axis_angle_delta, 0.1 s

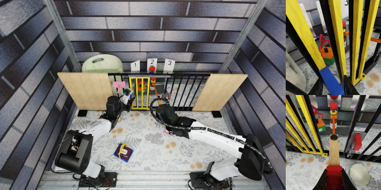R 333 -46 220, 87 12 -47, 13 -99 -1, 23. L 424 134 204, 84 -51 -20, -54 -82 -18, 34. Camera -128 70 886, 64 -1 -77, 0 -100 1

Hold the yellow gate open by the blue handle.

right position: 0.8 0.3 -0.6; rotation: -0.70 0.34 -0.63 1.4; gripper: 0.0
left position: -0.2 1.4 0.2; rotation: 0.31 -0.31 0.90 3.2; gripper: 3.3
